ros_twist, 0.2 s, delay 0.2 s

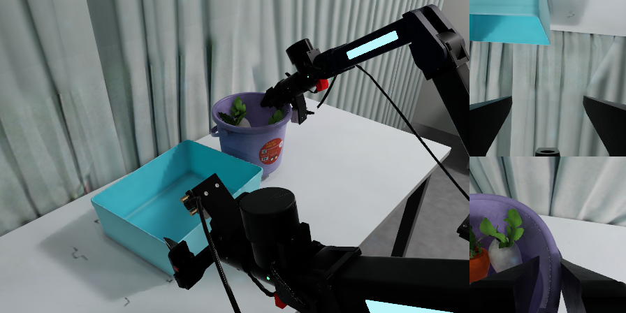R 612 -252 170, 76 12 -64, 19 -98 3, 20. L 301 262 232, 96 5 -27, -7 99 -8, 82. Camera -70 522 648, 61 -58 -54, -69 -72 -1

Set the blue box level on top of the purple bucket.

right_twist: {linear: {x: -0.138, y: -0.140, z: 0.082}, angular: {x: -0.57, y: -0.21, z: 0.00}}
right_gripper: {position: 0.000}
left_twist: {linear: {x: 0.246, y: -0.003, z: -0.085}, angular: {x: -0.16, y: 0.91, z: 0.04}}
left_gripper: {position: 0.057}
